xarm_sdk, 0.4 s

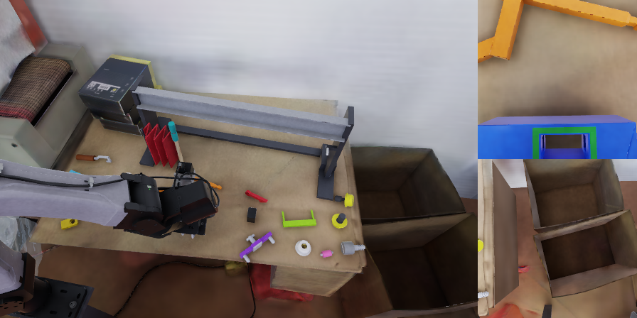R 273 -441 312, 50 1 -86, 2 -100 1, 92. L 225 135 30, 46 0 -89, 2 -100 1, 76. Camera -49 -39 673, 57 10 -81, 17 -99 0
right.set_servo_cartesian([273.3, -441.1, 311.5, 179.6, -30.3, 1.4])
right.set_gripper_position(850)
left.set_servo_cartesian([224.6, 134.6, 30.2, 179.4, -27.6, 1.3])
left.set_gripper_position(704)

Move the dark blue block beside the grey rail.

left.set_servo_cartesian([231.3, 132.6, 36.6, 179.5, -29.7, 1.7])
left.set_gripper_position(570)
